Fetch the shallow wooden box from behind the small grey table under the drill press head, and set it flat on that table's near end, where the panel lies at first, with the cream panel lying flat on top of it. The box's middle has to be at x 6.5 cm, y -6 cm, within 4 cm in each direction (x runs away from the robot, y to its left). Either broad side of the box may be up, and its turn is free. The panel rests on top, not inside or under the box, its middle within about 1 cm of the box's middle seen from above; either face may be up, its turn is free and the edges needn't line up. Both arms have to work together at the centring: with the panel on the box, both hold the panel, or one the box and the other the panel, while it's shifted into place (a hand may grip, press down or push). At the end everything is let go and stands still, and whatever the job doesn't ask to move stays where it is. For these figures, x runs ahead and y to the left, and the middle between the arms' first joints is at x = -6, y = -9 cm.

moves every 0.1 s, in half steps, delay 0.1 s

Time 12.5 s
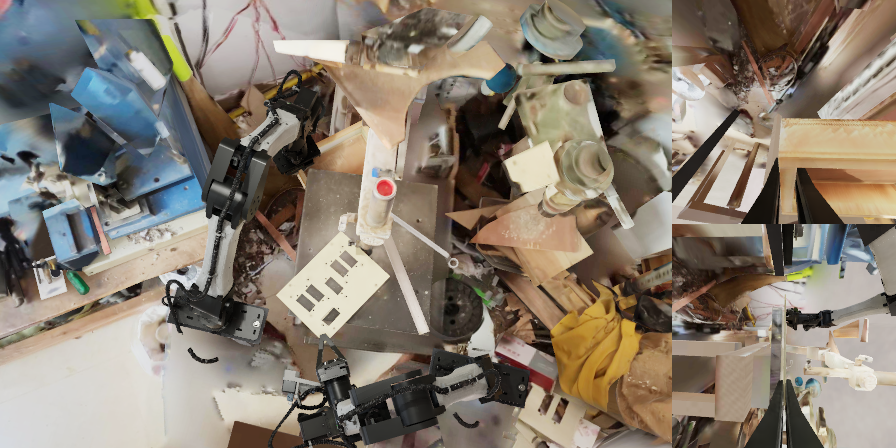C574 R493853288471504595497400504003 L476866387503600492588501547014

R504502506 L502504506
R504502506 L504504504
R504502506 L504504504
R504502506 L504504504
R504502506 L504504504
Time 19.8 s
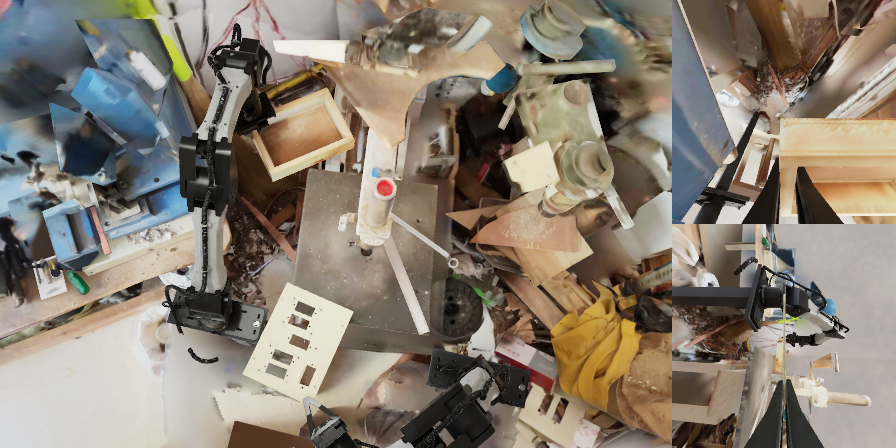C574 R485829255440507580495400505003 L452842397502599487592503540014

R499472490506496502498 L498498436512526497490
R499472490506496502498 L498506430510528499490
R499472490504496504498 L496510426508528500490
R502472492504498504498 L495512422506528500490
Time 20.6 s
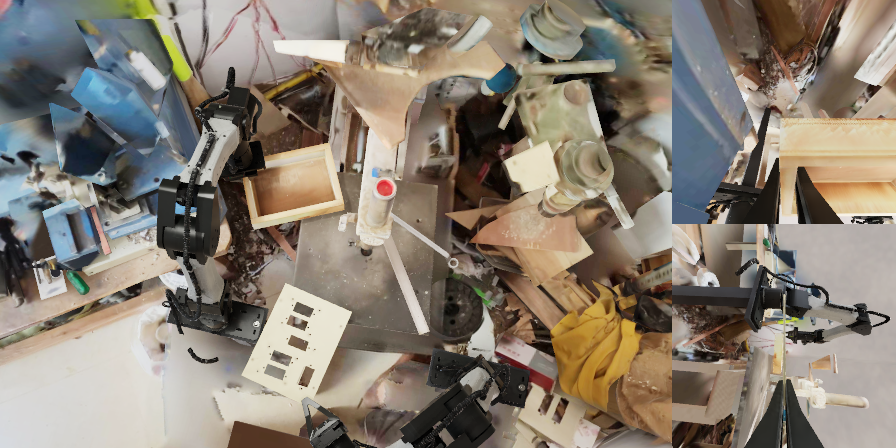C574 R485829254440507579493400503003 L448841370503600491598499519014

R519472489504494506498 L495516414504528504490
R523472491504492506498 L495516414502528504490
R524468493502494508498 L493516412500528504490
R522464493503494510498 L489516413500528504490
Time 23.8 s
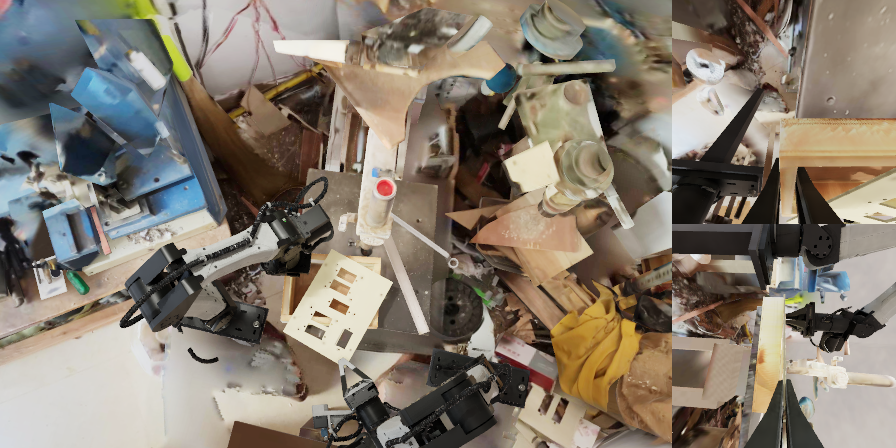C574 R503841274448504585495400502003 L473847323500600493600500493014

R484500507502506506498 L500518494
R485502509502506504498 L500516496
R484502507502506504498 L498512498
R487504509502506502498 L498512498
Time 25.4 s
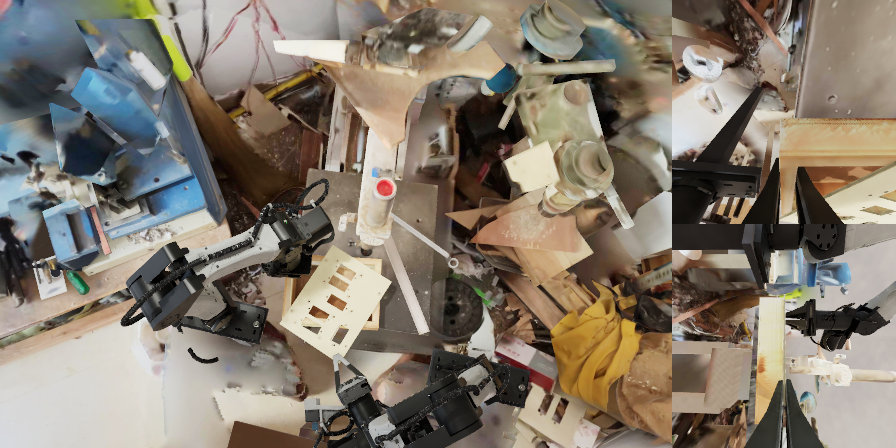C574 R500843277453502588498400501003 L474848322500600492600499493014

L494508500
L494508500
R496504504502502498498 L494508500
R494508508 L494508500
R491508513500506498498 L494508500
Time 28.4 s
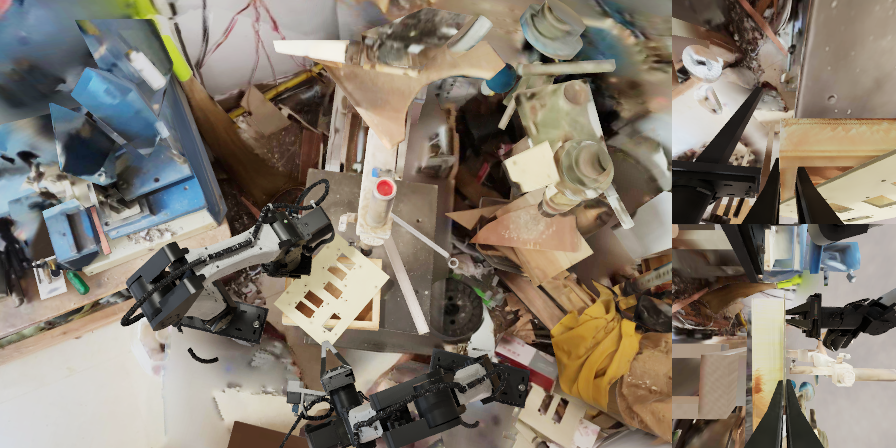C574 R494843283465500593499400500003 L474848322500600492600499493014

L496504500502498504514
R500502500 L496500500502498504508
L496500500502500504507
hold
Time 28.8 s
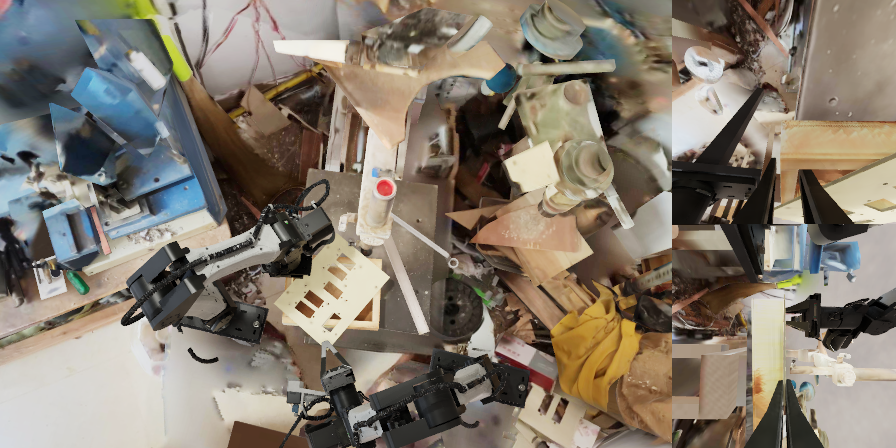C574 R494843283465500593499400500003 L474848322500600493600500494022

L498480498500500498500
L496462498500500494500
L488448499500500492500
L480434499497500490500
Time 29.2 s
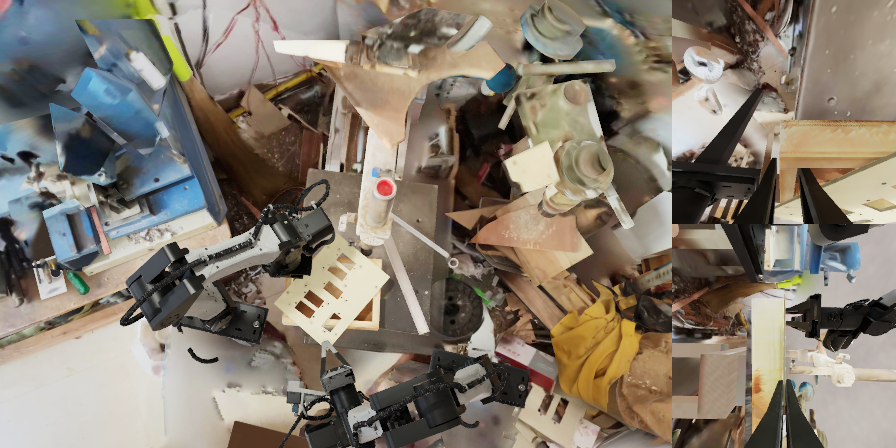C574 R494843283465500594498400500003 L474847322502600493600498494022

R500504500498500498540 L454428499498502494500
R500504500498500498540 L430428498
R500500500500500502540 L431442492498506502500
R498494500502500506517 L433448488496508504500
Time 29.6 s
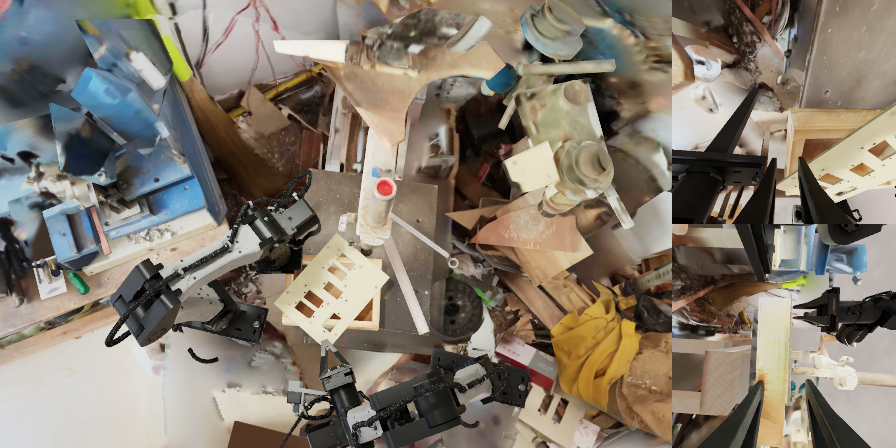C574 R495844284464504593494400502045 L470840323507600494600493497022

R498490500502500508510 L437452488496510506500
R498488500504500508500 L449460491498508504500
R498488500504500508500 L465466492498510504500
R503482482505492510500 L477474491498510504500
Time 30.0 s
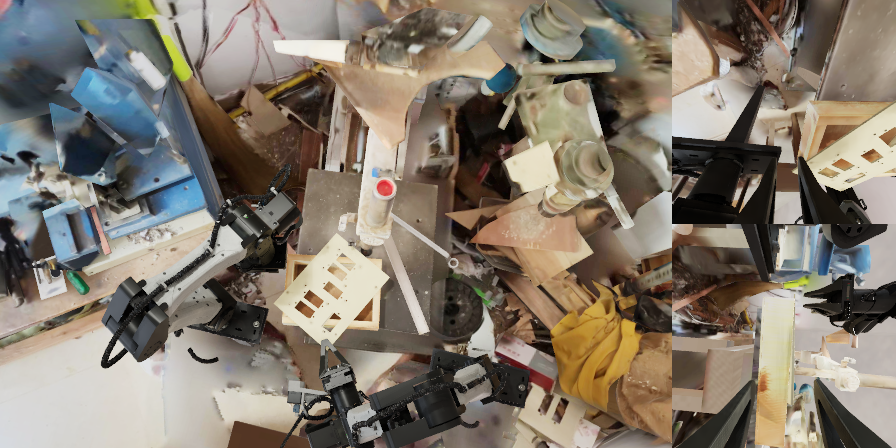C574 R495845284464505593493400503058 L463836322506600493600494497022

R510476463505484510500 L484476495500508504500
R517470447505478512500 L486478497
R516460435501472514500 L488478499
R512452433499472518500 L488478499
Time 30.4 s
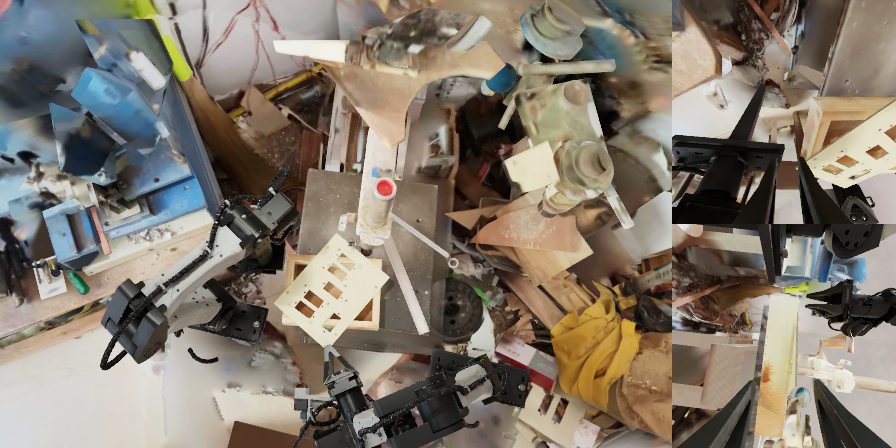C574 R497845278456506590488401500058 L462836322505600492600494495022

R512452441497476520500 L486478499
R509460457497482518500 L486478499
R510466463497484516500 L486478499
R510466469497486514500 L488478499
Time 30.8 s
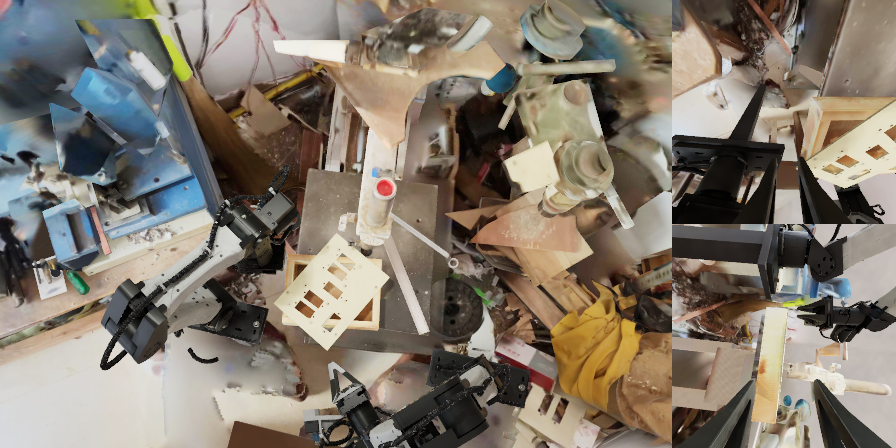C574 R499842271447506585490401501058 L462836322505600492600494495022

R510468469499486514500 L488478499
R508468471499488514500 L488478499
R507472478499490514500 L486478501
R507472480499492514500 L486478501
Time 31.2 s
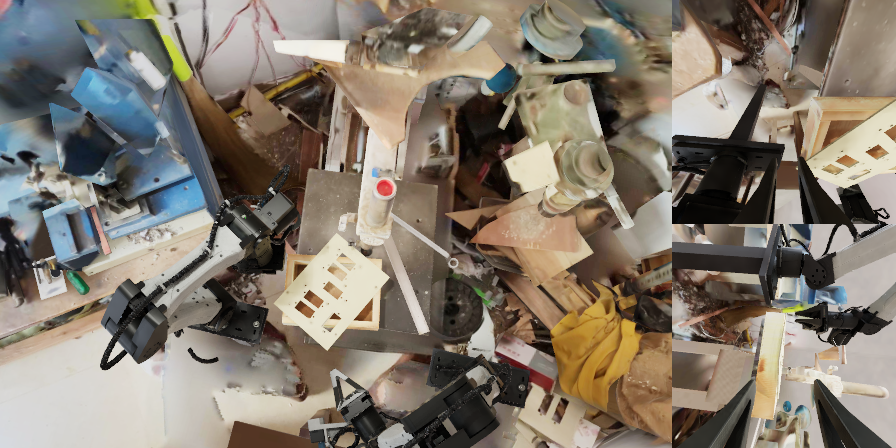C574 R499840267442507581490401501058 L462835322505600492600494495022

R509470479499490514500 L488480499
R509470477499490514500 L488484499
R509472479499492514500 L488484499
R507474486499494514500 L490484501
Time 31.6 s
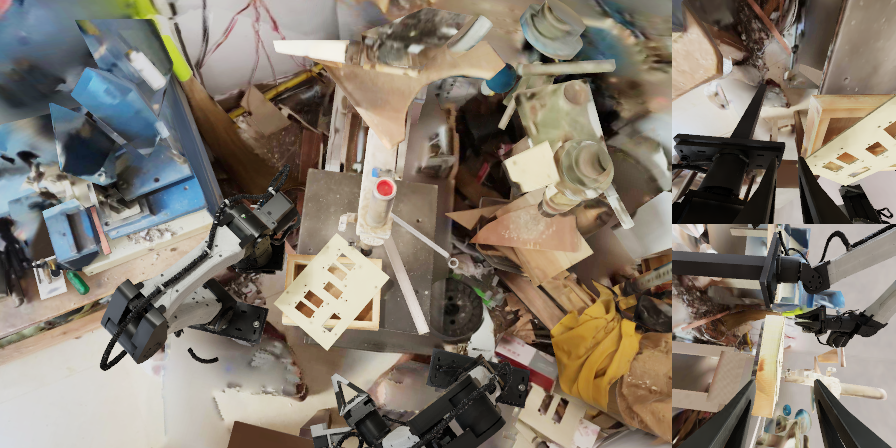C574 R500839265439507579490400501058 L462835321505600492600495494022

R506476492499496512500 L490484501
R506476494499496514500 L490486501
R506476494497498514500 L490486501
R506474494499498514500 L490486501
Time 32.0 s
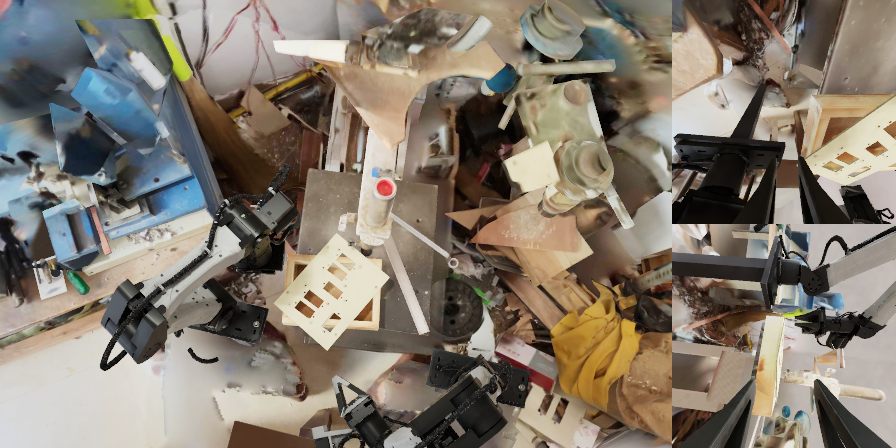C574 R500840265439508579489401501058 L462835321505600492600494494022

R506476492499498514500 L490486501
R504474492497498516500 L490486501
R501474490497496516500 L490488501
R497474488497496518500 L492492500
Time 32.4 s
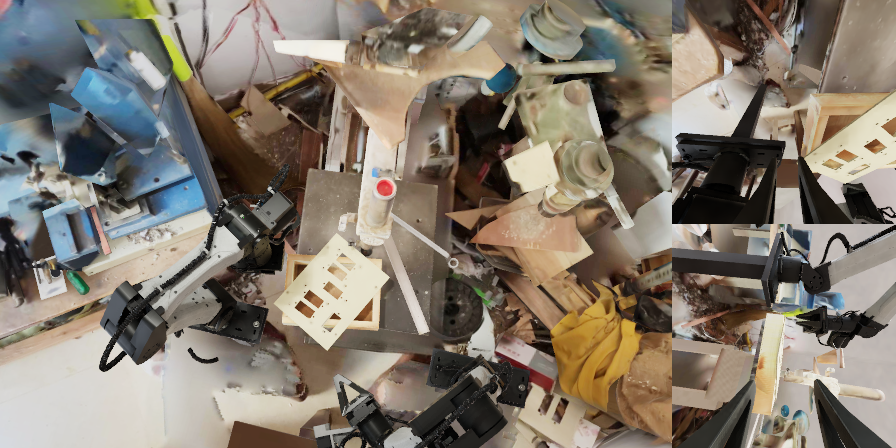C574 R501840266439508579488401500058 L462833321506600492600494493022

R495474486497496518500 L494496500
R495474486497496518500 L496498500
R495474486497496518500
R495474486495496520500
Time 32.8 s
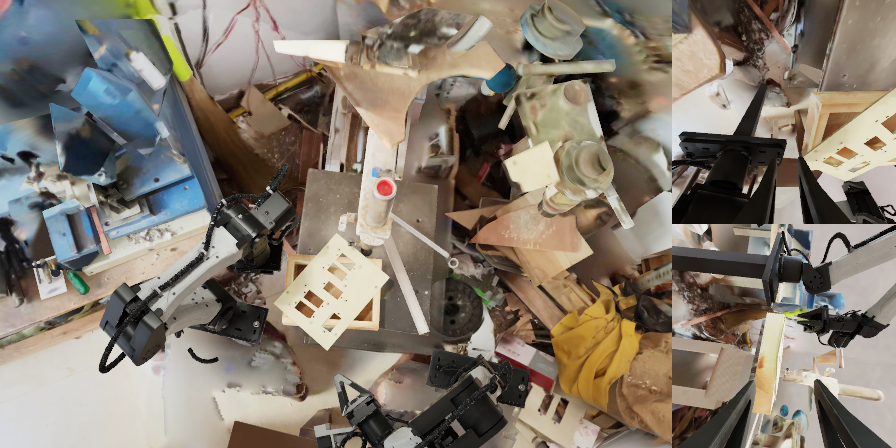C574 R501840266439508579486401499058 L461833321505600492600494493022

R497474486495496520500
R497474488495496520500
R499474488495496520500
R499474488495496520500
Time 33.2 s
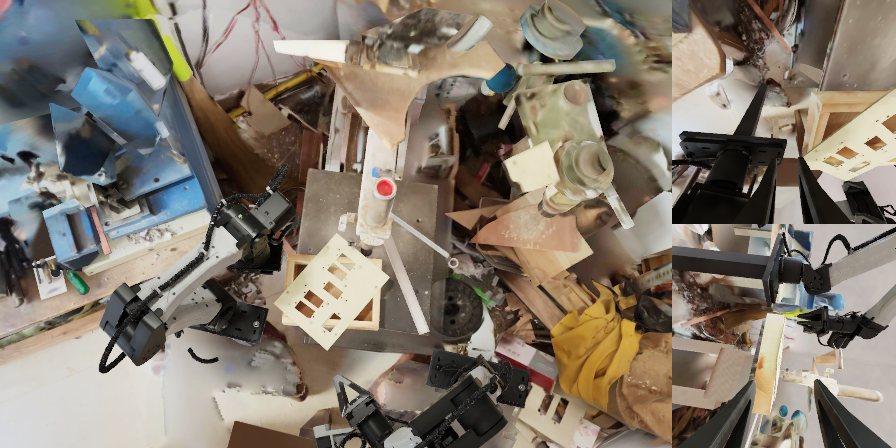C574 R501840265439508579486401499058 L461833321505600492600494493022

R499474490495498520500
R499474490495498520500
R499474490495498520500
R499474488495498520500
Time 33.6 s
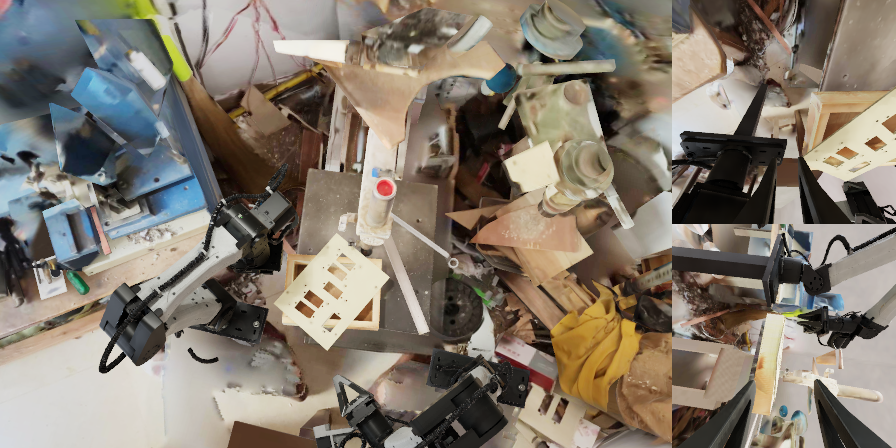C574 R501840265439508579487401500058 L461833321505600492600495493022

R499474488495498520500
R499474488495498518500
R497474488497496518500
R495474486497496518500
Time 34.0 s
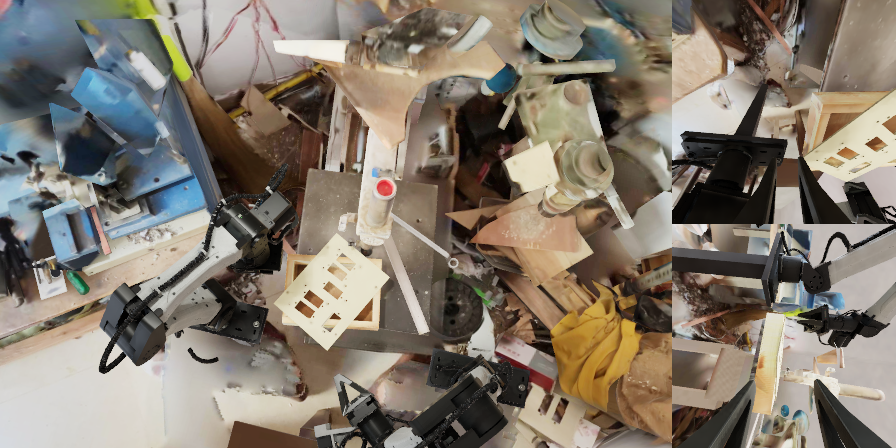C574 R501840266439508579488401500058 L461833321505600492600495493022

R495474486497496518500
R495476486497496518500
R495476486497496518500
R495474486497496518500
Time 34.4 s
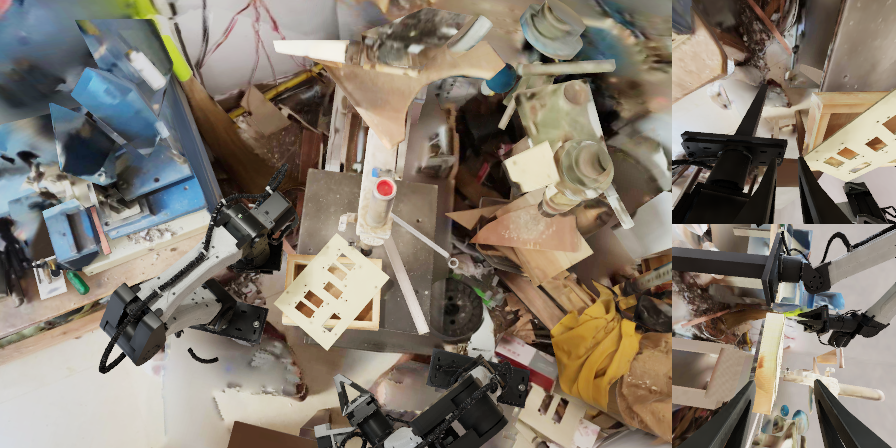C574 R501839266439508579487401500058 L461833321505600492600495493022

R495476486495496518500
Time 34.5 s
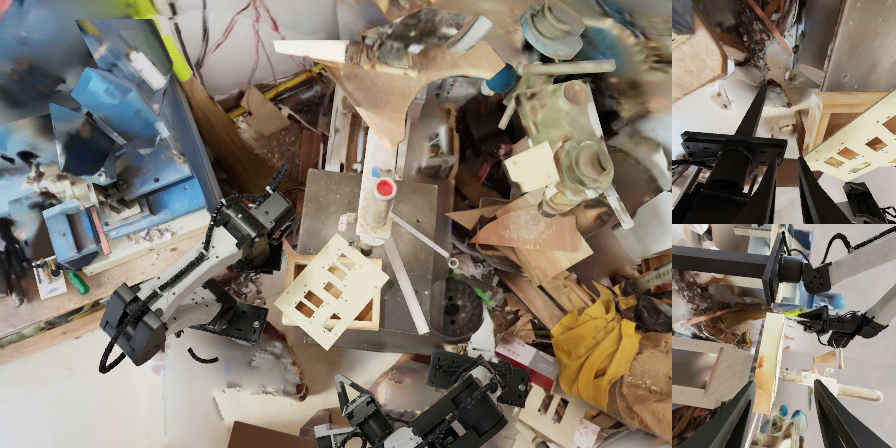C574 R501839266439508579487401499058 L461833321505600492600495493022

done
